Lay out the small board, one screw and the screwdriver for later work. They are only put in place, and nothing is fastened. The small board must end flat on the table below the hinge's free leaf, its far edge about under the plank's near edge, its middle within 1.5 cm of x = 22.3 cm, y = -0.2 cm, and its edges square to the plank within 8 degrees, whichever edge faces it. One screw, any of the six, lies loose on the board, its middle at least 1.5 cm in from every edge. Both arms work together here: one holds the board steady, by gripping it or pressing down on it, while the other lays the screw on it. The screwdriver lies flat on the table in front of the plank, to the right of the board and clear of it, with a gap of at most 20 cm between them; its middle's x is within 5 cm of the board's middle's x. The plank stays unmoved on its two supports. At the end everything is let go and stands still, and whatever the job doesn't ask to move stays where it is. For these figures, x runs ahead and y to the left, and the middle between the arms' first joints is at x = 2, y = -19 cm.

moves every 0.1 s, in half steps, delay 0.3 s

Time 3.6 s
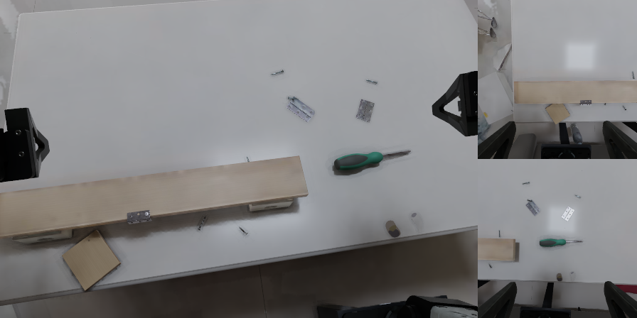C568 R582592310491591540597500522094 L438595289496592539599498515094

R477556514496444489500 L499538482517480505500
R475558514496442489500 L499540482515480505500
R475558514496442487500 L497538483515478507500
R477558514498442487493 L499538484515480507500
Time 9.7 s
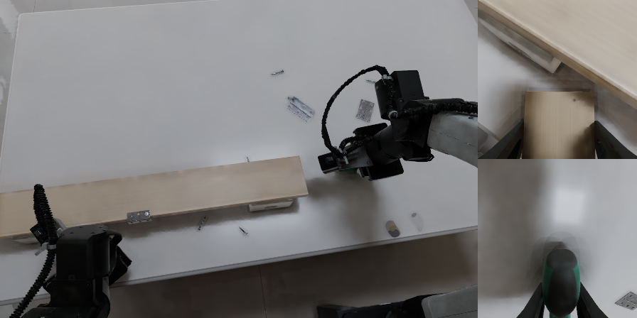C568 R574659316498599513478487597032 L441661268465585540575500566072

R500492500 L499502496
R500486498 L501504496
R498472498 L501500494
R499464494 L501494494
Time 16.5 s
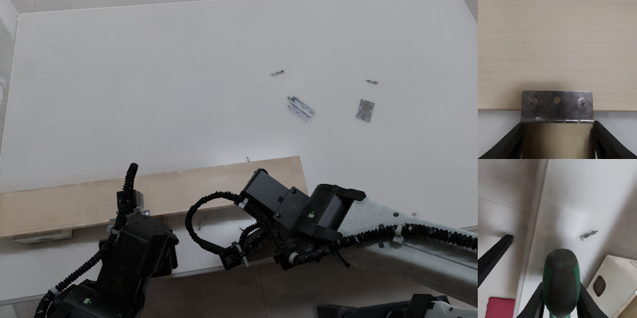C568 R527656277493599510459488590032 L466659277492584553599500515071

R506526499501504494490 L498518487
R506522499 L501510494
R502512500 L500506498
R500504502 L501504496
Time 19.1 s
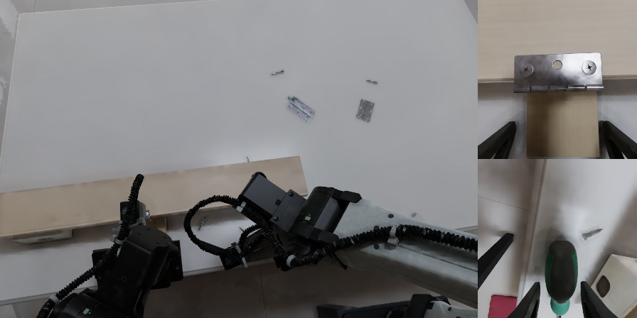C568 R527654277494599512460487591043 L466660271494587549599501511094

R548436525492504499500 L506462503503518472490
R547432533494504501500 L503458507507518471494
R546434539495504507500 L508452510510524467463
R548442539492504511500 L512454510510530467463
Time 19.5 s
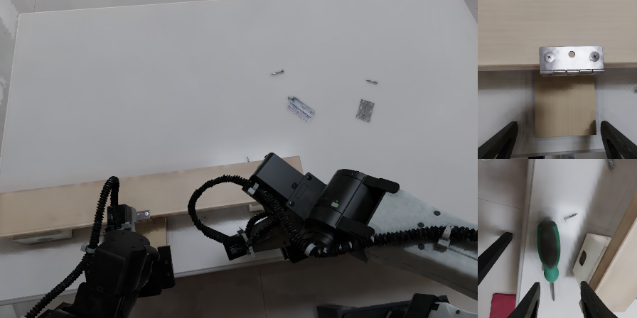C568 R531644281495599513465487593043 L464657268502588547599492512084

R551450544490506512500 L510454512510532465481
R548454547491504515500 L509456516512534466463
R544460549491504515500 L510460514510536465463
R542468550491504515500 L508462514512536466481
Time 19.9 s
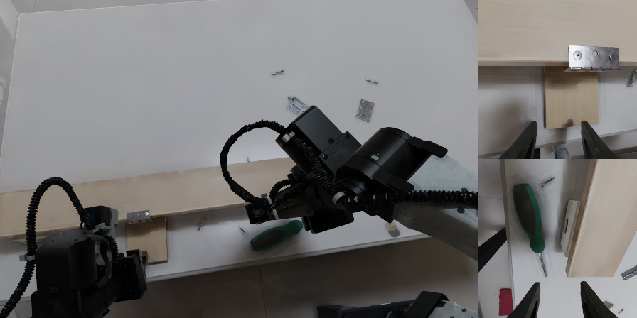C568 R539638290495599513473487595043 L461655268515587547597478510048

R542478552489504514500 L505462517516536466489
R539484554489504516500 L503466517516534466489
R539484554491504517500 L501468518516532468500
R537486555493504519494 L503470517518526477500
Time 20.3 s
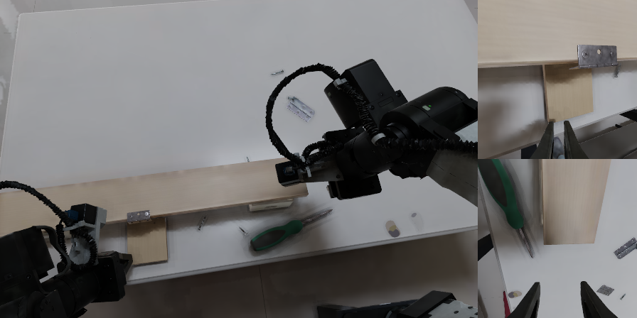C568 R550633302491599512484486598043 L460654267536584540592460502002

R537486557493506519494 L505470517519518487500
R536488559493506519500 L505470517519512493500
R534490561495506519500 L503472517515506495500
R534492559495506519500 L501474516511502494500
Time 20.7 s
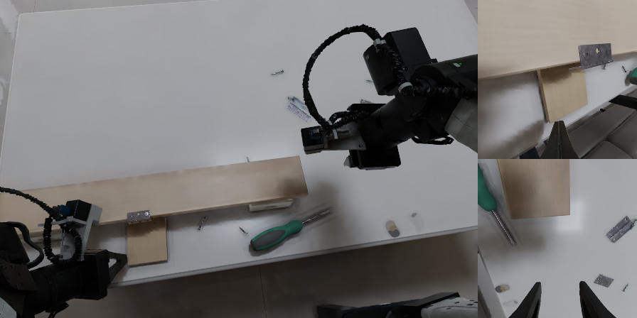C568 R559633313488599511494488599038 L459654267551579535585448492000

R534494559494508521500 L499476516509500494500
R534496561496508522495 L500480512507498495500
R534498561496510522495 L501488506
R532498559496510522500 L502496500
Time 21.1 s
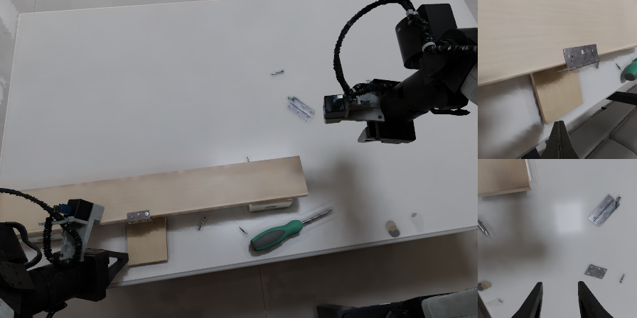C568 R567634324484598511501489599038 L460652267553577536585448488000

R532500561496510522500
R532500563496510522500
R530504560496510522500
R530508560496512522495
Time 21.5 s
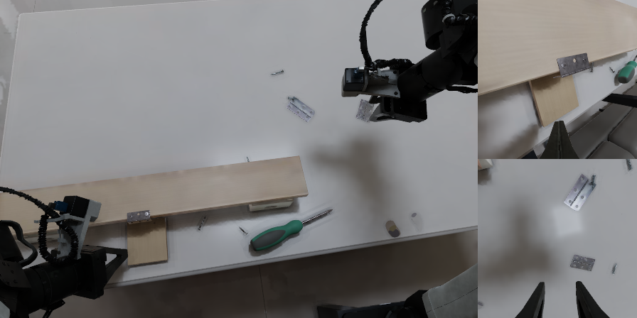C568 R576636337479597513512489599033 L460650268554575538583446487000

R530510558496512522495
R528512558498514524500
R526518558498514524500
R522522557496516524500
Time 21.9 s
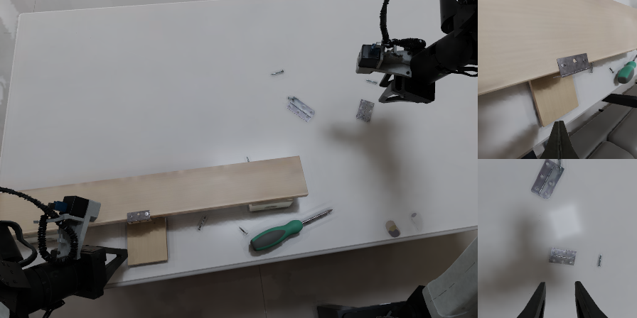C568 R584639349475596516521489597029 L460650268554575538583446487000

R519524554496514522500
R508516534496512520500
R500516520495508519500
R495514517495506517500
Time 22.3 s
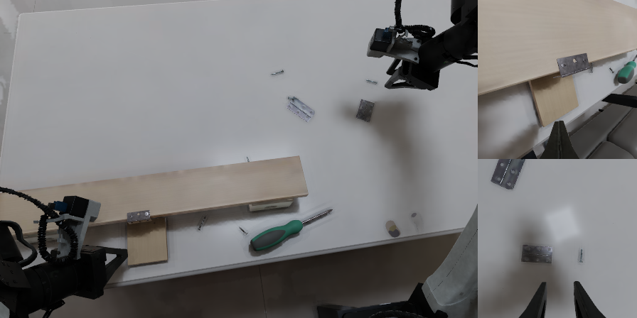C568 R591643361472594520528489595029 L460650268554575538583446487000

R496516522497506518500
R495520515495506515500
R496516509495506515500
R496510509498504514500
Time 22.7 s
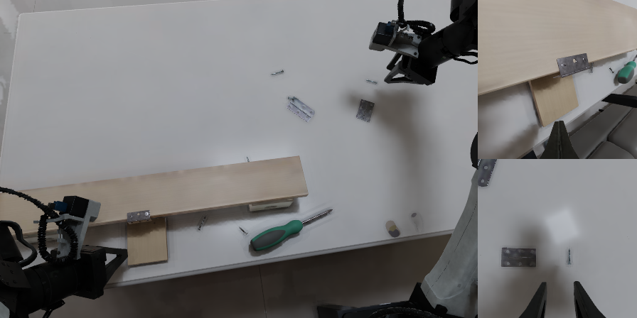C568 R593646365470593521532489594029 L460650268554575538583446487000

R496506509498504514500
R496506509498504514500
R494508511498504514500
R493508505498504514500
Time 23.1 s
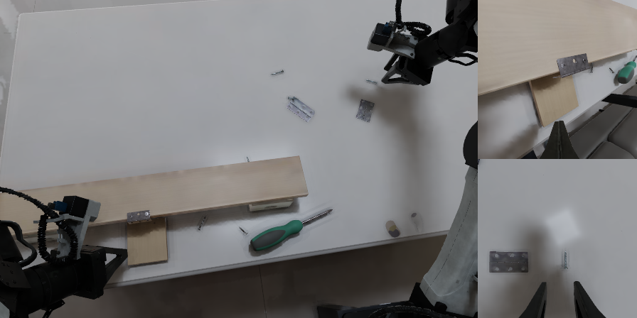C568 R593650367469593520534491594029 L460650268554575538583446487000

R492504501496502513500
R492500499498502514500
R492500499498502514500
R491500494496502513500
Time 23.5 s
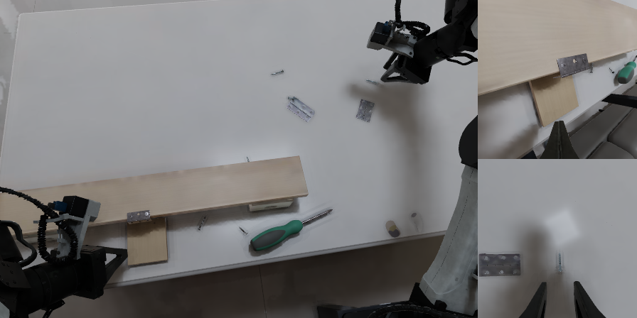C568 R594651369469593521535490593029 L460650269554575538583446487000

R491500494496502513500
R491500494496502513500
R493500495496502511500
R494498497497500508500
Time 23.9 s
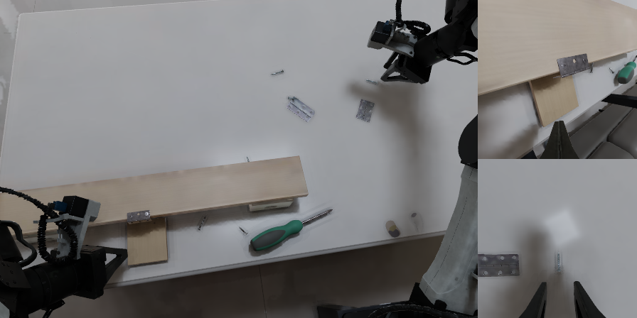C568 R594651369468592521535490593029 L460650269554575538583446487000

R494498497
R496498499
hold
hold
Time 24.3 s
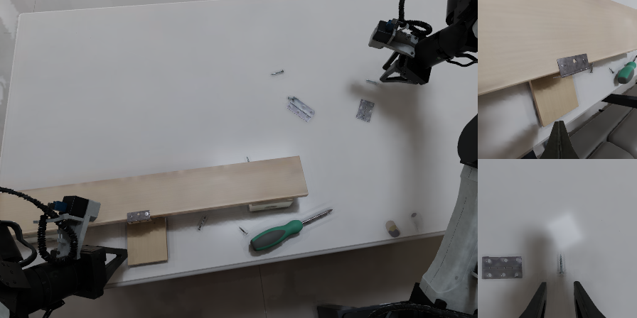C568 R593651369464591520536494593029 L460650268554575538583446487000

hold
hold
hold
hold
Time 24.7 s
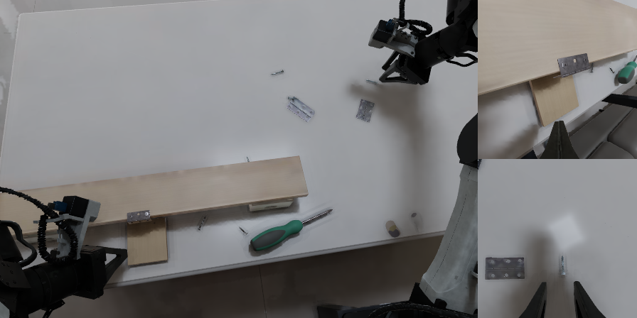C568 R593651369463591520536495593029 L460650268554575538583446487000

R502500502502500500500
R504498503503500505500
R507496505506500511500
R510494510511502520500
R511496508509502516500
R506498509508500512500
R492514511505496507500
R483530513503492505500
R479540515502492502500
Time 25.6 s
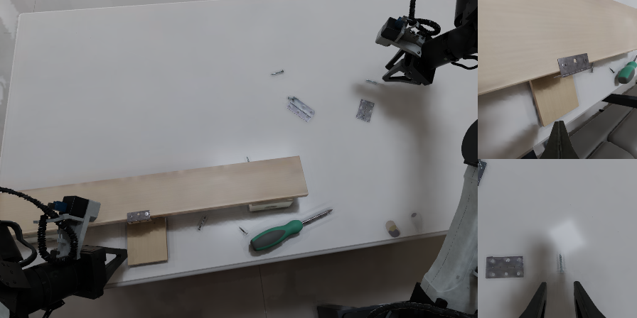C568 R595650369457588522539496592029 L460650268554575538583446487000

R479540517502492500500
R478530519504492501500
R484522520508492499500
R489516518508494499500
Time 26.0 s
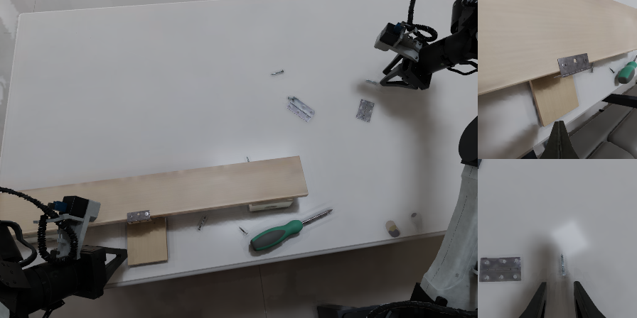C568 R594657368455587518539501592029 L460650268554575538583446487000

R491512517508494499500
R491514515506496501500
R491514515506496501500
R491506515508496499500
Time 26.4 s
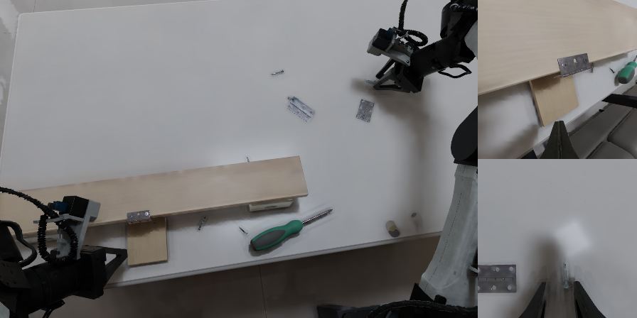C568 R593660369454587517538502593029 L460650268554575538583446487000

R491502515508494499500
R493502515508496499500
R492502513508496499500
R492502513508496499471
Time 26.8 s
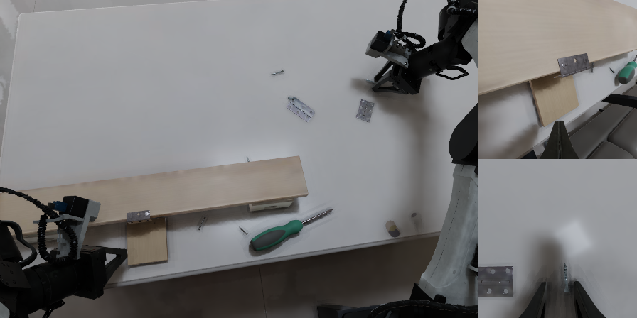C568 R593661369454587517538502593029 L460650268554575538583446487000

R492502511506496499471
R493504505504496501489
R496504499
R498504498
R501504496
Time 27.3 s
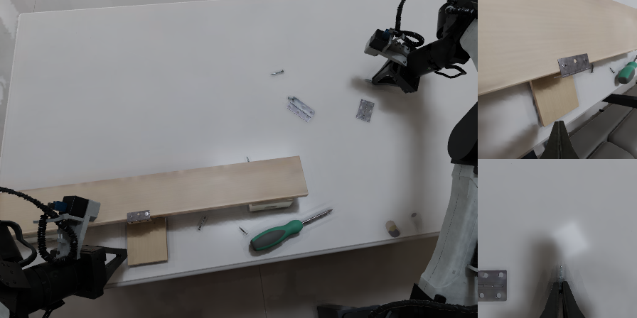C568 R592661371454587519536499593005 L460650269554575538584446487000

R503488494
R503474494
R503446494
R503420492
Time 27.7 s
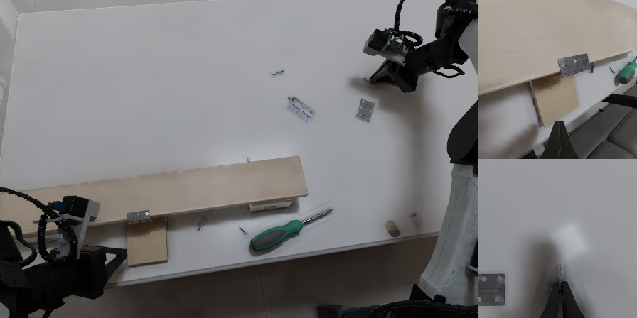C568 R592661371453586520536498593005 L460650269554575538584446487000

R503428494
R500458486494500499496
R500484478488500500496
R500492480490500500496
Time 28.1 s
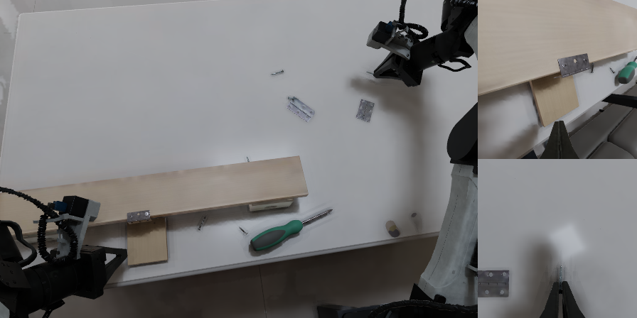C568 R592655373454586522535495593005 L460650269554575538584446487000

R500492486492502501496
R500494486492502499496
R502494488
R503492494
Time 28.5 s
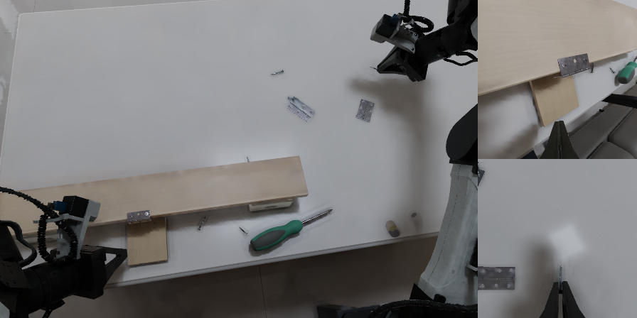C568 R592652372453586521535496594005 L460650269554575538584446487000

R504494499
R504496501
R504502501
R504504501
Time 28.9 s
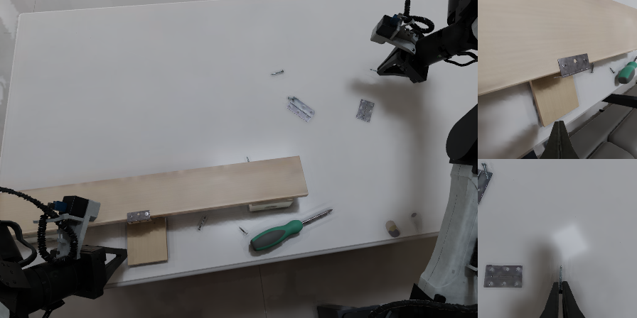C568 R591651371453586519535499594005 L460650269554575538584446487000

hold
hold
hold
hold
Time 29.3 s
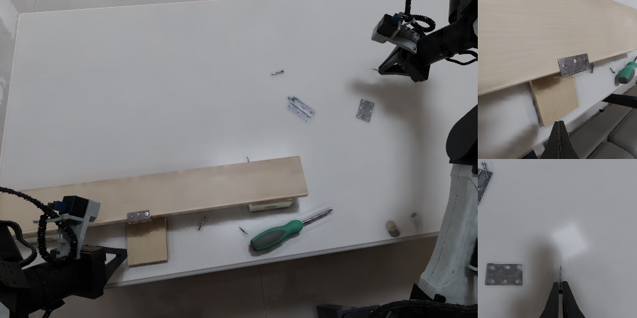C568 R592651371454587518535499594005 L460650269554575538584446487000

R483490483498506502496 L502506502
R466478465495512503496 L503512505
R448464450498518502496 L505518505
R443424467511520498496 L508526501
R442406482521522496496 L514532499
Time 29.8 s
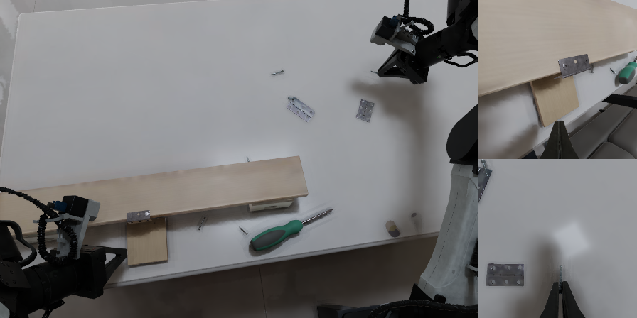C568 R591654367453587514537505593005 L460650269553575539584447487000

R467420504523518496496 L516532493495502495500
R467442492517520497496 L516530491493502495500
R463456481513522498496 L514530492495502495500
R449458458506524499496 L516534491493502495500
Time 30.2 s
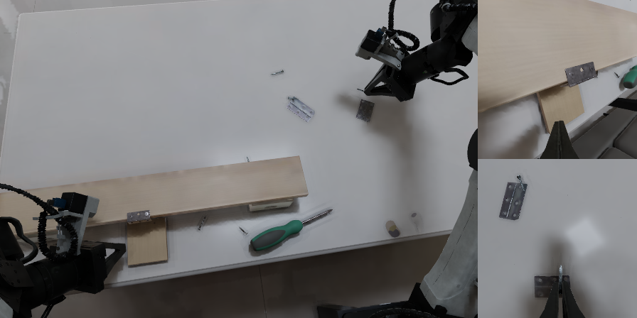C568 R581650356453588511544512589005 L459652271552575541585449487000

R459448480512518500496 L516530489493502495500
R458442486516518501496 L516528489493502495500
R459448480514522500496 L514526488495500495500
R448454460510524502496 L517530487493502495500
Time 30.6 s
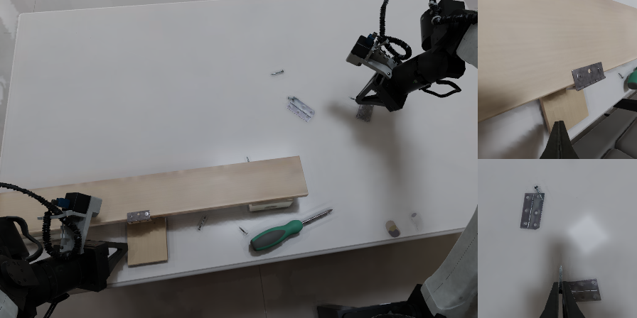C568 R573649348455588511552516584005 L459654272552575541585449486000

R458456476512518500496 L517526487493502495500
R456454482514520502496 L517526487493502495500
R457458478514522502496 L515524484493502495500
R446460460509524504496 L515528482493502495500
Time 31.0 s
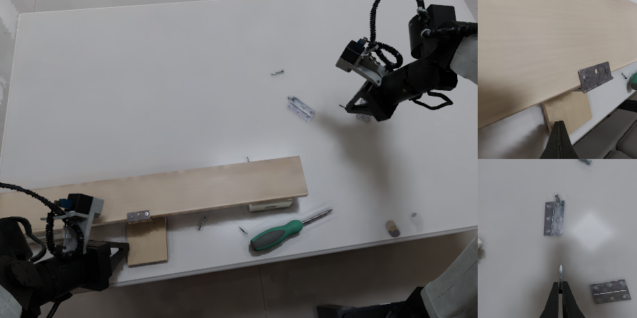C568 R566645341455589513559518579005 L459656272552575541585449486000

R458460476512518502496 L515524482493502495500
R456458482514520502496 L513524482493502495500
R455462478511524504496 L513524484493502495500
R444466460509526504496 L513526482493502495500
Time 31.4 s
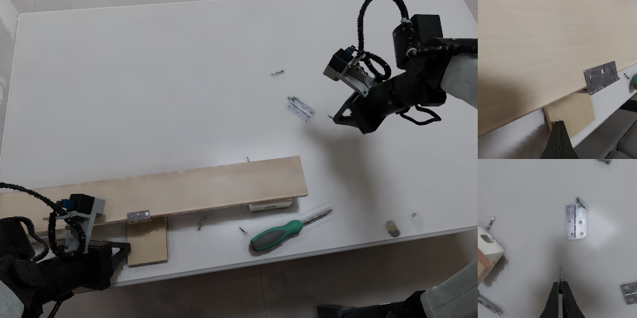C568 R556643332456589514565521573005 L459657272552575541585449487000

R456464476513520504496 L513524482493502495500
R457462480513522506496 L513520482494502497500
R455466478513524506496 L516520480493502495500
R444468464511526508496 L516520480493502495500
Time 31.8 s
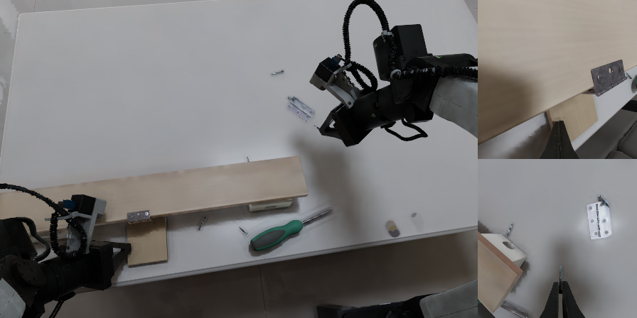C568 R548641324457589515571523566005 L459658272552575541585448487000

R454466475513520506496 L514520480493502495500
R454466482515524509496 L516520480492502497500
R453468479513526508496 L514520480492502497500
R441470465510528510496 L508518479492502501500
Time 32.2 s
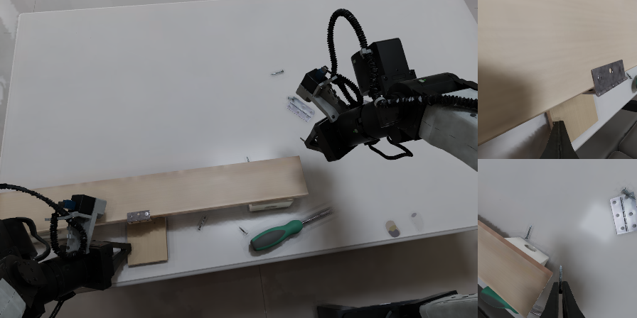C568 R540640316457589516576526560005 L459658272553574541584448486000

R453468479514522511496 L506518479490502500500
R454468484514524511496 L506518479490502500500
R451470481514528513496 L508518479490502500500
R437472468512528512496 L508518479490502500500
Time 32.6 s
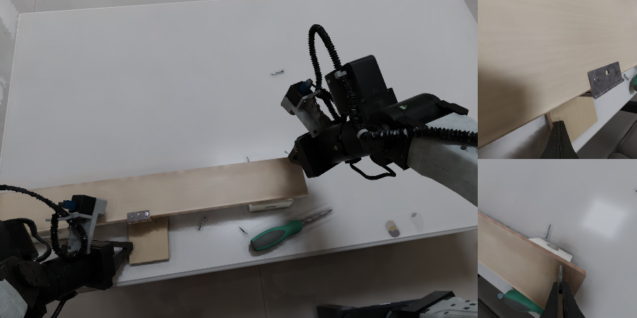C568 R533639309458589517580528553005 L460658273553573543584447485000

R451470481514522513496 L508518479490502500500
R453470488514526515496 L506518479490502500500
R450472487514530515496 L506518479490502500500
R436472472513530517496 L506518479490502500500
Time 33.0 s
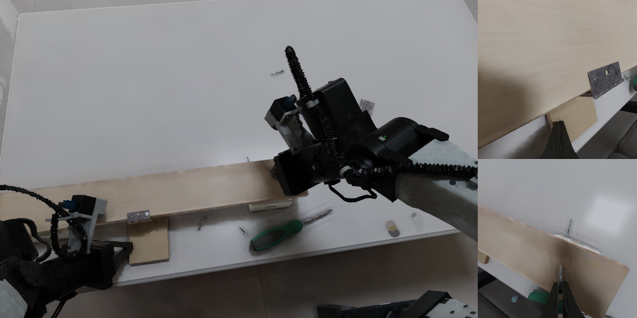C568 R524639301458589518583530546005 L460658273554573543584447485000

R446470482515524517496 L508518479490502500500
R449470489515528519496 L508518479490502500500
R445470488515530519496 L508518479490502500500
R431472478513532521496 L506518479490502500500
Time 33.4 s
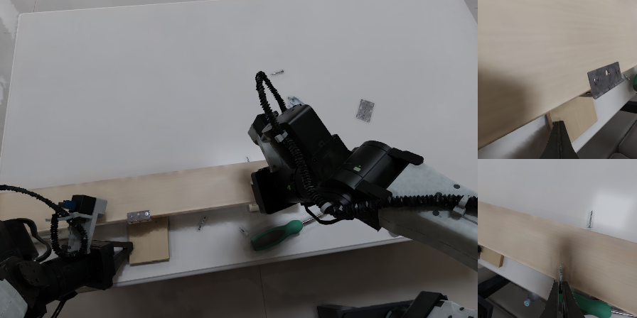C568 R515639294459589520587531539005 L460658273554573543584447485000

R444474486513526519496 L506518479490502500500
R444480494511528518496 L506518479490502500500
R436486493511530518496 L506518479489502502500
R420488482511530520496 L508518479489502502500
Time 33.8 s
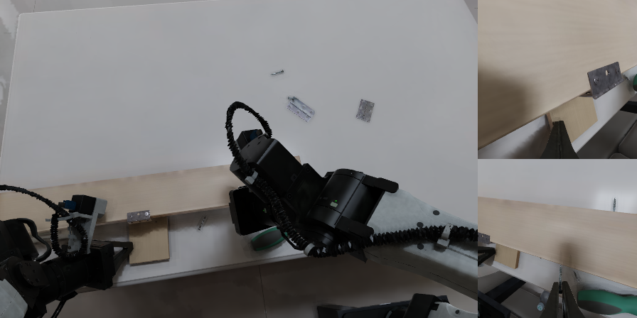C568 R506638285459588523589534530005 L460658273554573543584447485000

R430476494512524522496 L506518479489502502500
R424472505514526525496 L506518479489502502500
R418474506514526525496 L506518479489502502500
R403482495512524522496 L506518479489502502500
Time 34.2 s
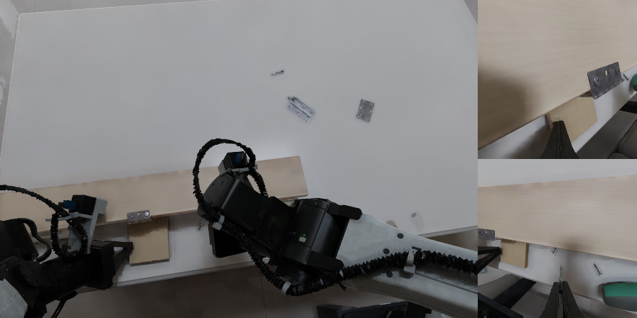C568 R499642278461589525592534522005 L460658273554573543583447485000

R421480496512518522496 L506518479489502502500
R424484505512516522496 L506518479489502502500
R421492510513516521496 L506518479489502502500
R406502506513512521496 L506518479489502502500
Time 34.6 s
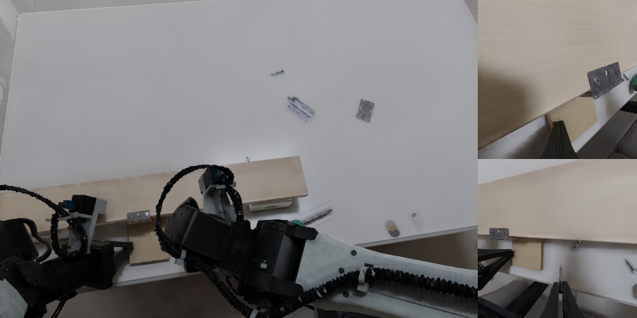C568 R489645273461588528592536515005 L460658273554573543583447485000

R407512508513510521496 L506518479489502502500
R418510518513508521496 L506518479489502502500
R428502526513508521496 L506518479489502502500
R434494527513508521496 L506518479489502502500
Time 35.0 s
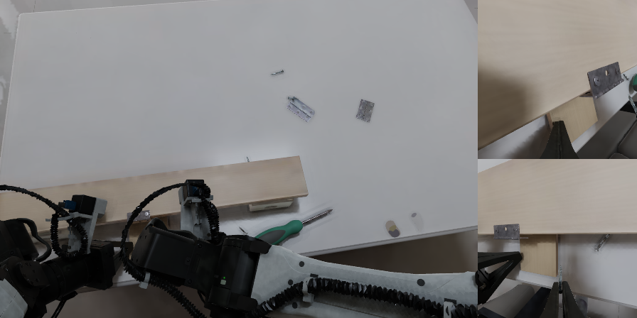C568 R482649271462588530592536512005 L460658273554573543583447485000

R447480523513506521496 L506518479489502502500
R453480522513504519496 L506518479489502502500
R457482523513504519496 L506518479489502502500
R457486525513504517496 L506518479489502502500
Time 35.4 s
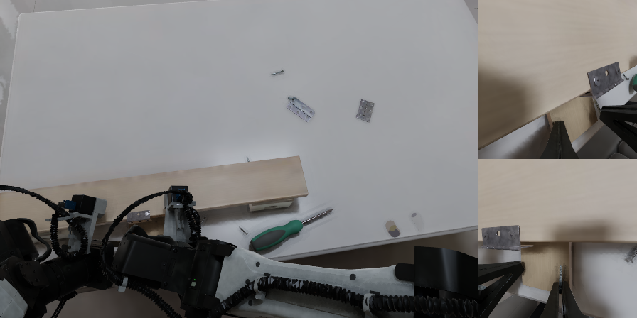C568 R475656272462587531593537510005 L460658273554573543583447485000

R461488526511504516496 L506518479489502502500
R463486524511504516496 L506518479489502502500
R467490525510502514496 L506518479489502502500
R469494523510502514496 L506518479489502502500
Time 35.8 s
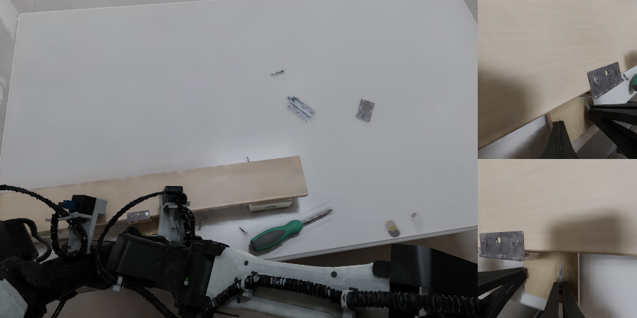C568 R472658273461586532592538510005 L460658273554573543583447485000

R474496522510502512496 L506518479489502502500
R478494519508502510496 L506518479489502502500
R485494518509502508496 L506518479489502502500
R487494518507502507496 L506518479489502502500
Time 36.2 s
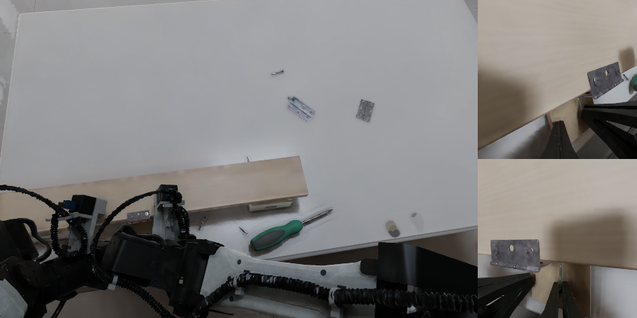C568 R469658274458585533591540511005 L460658273554573543583447485000

R489494518507502507496 L506518479489502502500
R489494518507502507496 L506518479489502502500
R490494512507502505496 L506518479489502502500
R492494511505502505496 L506518479489502502500
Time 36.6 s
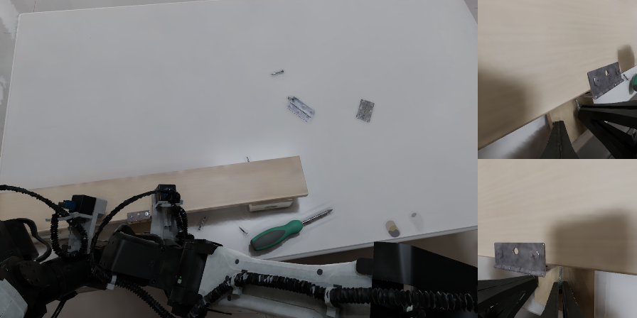C568 R468658274457584533590541511005 L460658273554573543583447485000

R496494509 L506518479489502502500
R499494506 L506518479489502502500
R501496504 L506518479489502502500
R501496504 L506518479489502502500
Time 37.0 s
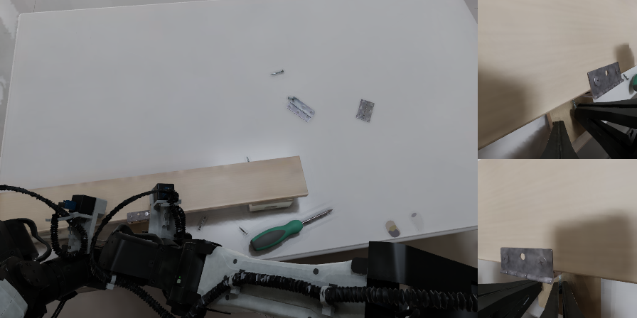C568 R467658275456583535590543511005 L460658273554573543583447485000

R502496502 L506518479489502502500
L506518479489502502500
L506518479489502502500
L506518479489502502500
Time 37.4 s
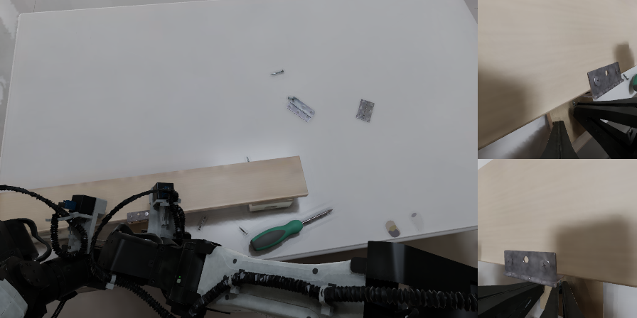C568 R467658275455582536589544511005 L460658273554573543583447485000

R502498500500498500514 L506518479489502502500
R502498500500500500508 L506518479489502502500
R502498500500500500506 L506518479489502502500
R504500499 L506518479489502502500
R504500499 L506518479489502502500
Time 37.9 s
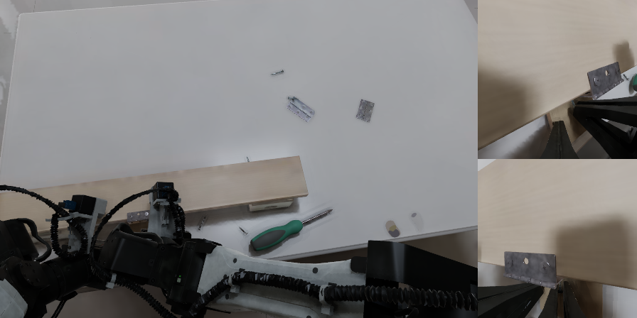C568 R466657276455582536589544511015 L460658273554573543583447485000

R504500499 L506518479489502502500
R504500499 L506518479489502502500
R505498497 L506518479489502502500
R507494495 L506518479489502502500
R512484490 L506518479489502502500
R519472487 L506518479489502502500
R527456483 L505510483490502500500
R532440481 L502504486492500501500
